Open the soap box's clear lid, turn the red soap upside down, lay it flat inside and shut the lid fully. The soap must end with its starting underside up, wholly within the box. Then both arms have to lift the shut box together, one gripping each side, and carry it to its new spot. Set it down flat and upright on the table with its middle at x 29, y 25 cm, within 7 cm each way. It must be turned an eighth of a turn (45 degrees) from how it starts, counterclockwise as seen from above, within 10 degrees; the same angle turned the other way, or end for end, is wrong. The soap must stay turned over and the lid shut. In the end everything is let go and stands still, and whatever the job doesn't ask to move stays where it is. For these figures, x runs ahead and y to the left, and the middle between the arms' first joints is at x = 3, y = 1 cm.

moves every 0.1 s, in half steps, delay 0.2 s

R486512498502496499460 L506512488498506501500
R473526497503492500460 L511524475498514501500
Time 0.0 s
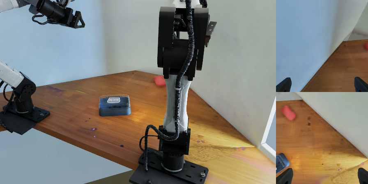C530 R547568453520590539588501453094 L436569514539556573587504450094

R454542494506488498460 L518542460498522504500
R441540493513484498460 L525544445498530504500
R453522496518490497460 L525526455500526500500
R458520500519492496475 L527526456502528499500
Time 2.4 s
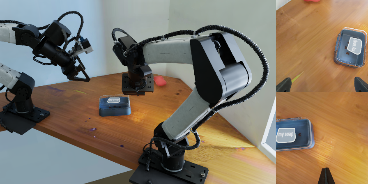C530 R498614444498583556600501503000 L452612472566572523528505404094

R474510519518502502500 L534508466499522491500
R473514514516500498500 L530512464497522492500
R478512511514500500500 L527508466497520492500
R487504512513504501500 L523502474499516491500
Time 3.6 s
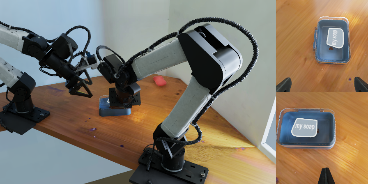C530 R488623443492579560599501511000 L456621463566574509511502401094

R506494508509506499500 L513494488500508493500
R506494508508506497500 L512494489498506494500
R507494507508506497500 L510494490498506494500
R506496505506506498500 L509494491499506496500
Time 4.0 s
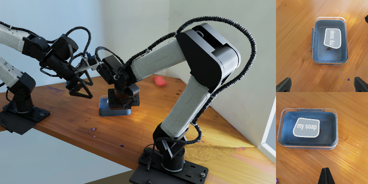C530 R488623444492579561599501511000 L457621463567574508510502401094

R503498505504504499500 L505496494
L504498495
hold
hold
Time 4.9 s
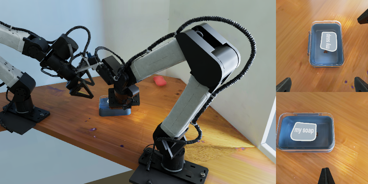C530 R488622445494577564600500509000 L458620461569572506507502400094

L520540493
L531534505500494493500
L535528512500492490500
L532514514500492490500
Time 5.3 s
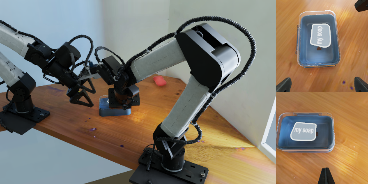C530 R488623445494577564600500509000 L459629457566575502502502400094

L536500513500492490500
L538490512502492489500
L538490515501492492500
L532484514500492490500
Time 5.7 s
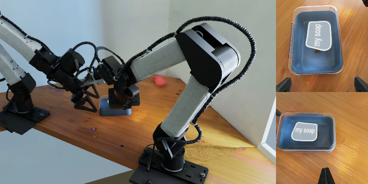C530 R488623445494577564600500509000 L462634457567575502502502400094

L534478513500492490500
L536476513500492490500
L538478515500492490500
L543474516500492490500
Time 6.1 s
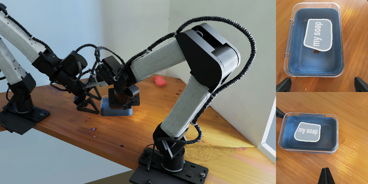C530 R488623445494577564600500509000 L464636457566575502502502400094

L543470516500492490500
L539468517502492489500
L532470517502492489500
L524472517500492490500
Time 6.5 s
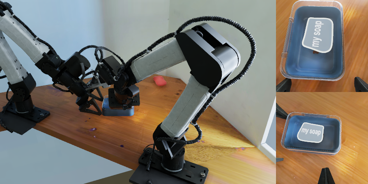C530 R488623445494577564600500509000 L467636457567575502502502400094

L524474517501492492500
L522476517501492492495
L522476517501492492495
L519478513500494493494
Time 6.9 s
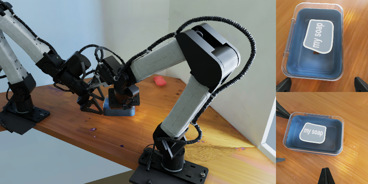C530 R488623445494577564600500509000 L467635458567574503502502400092

L514484510501494494494
L506492505500496497494
L501500504500498500494
L500502503501498502494
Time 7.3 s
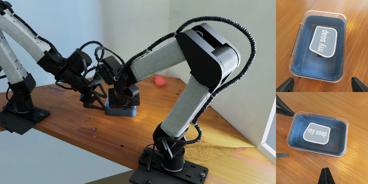C530 R488623445494577564600500509000 L470632459570571504504501400083

L500502503501498502494
L498500501501498502494
L498500501500500500494
hold
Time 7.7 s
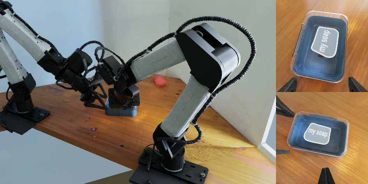C530 R488623445494577564600500509000 L470632459570571505505502400074

hold
hold
hold
hold
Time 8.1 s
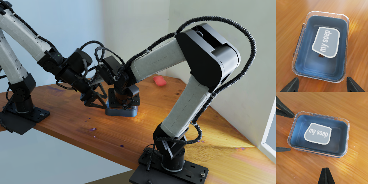C530 R488623445494577564600500509000 L470632460570571505505502400071

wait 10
L497498502501508502523
L493496505501514502523
L492494506500522503512
L487494499499528506500
L485498496499532506500
